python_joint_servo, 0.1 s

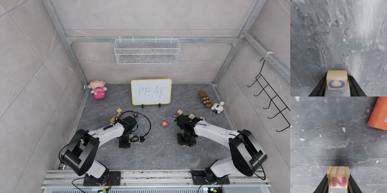R joints 33 85 46 -52 -1 32, 183 -181 26, -3 0 -100, 0 -100 0, 29. L joints -33 87 45 -50 -2 55, 188 186 16, -1 3 -100, -100 -3 1, 40. Camera -124 72 884, 63 -1 -77, -1 -100 1
right.servo_j([0.570, 1.484, 0.803, -0.907, -0.020, 0.558])
right.gripper.move(0.029)
left.servo_j([-0.584, 1.512, 0.786, -0.875, -0.035, 0.955])
left.gripper.move(0.040)

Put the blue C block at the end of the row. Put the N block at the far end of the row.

right.servo_j([0.577, 1.499, 0.767, -0.841, -0.004, 0.574])
right.gripper.move(0.041)
left.servo_j([-0.583, 1.434, 0.879, -1.021, -0.022, 0.958])
left.gripper.move(0.042)
